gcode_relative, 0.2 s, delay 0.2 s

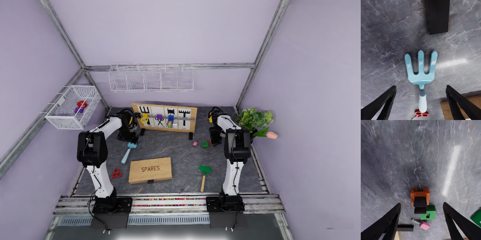R 384 -298 38, -1 0 -100, -100 1 1, 78. L 377 281 48, 1 1 -100, -26 -96 -1, 92. Camera -120 -66 886, 63 0 -77, -1 -100 -1

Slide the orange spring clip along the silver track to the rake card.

T1 G91 G1 X0.0 Y-0.2 Z0.0 A0.0 B0.0 C0.0 S77.6
T2 G91 G1 X0.2 Y-0.8 Z-5.5 A0.0 B0.0 C0.0 S91.5
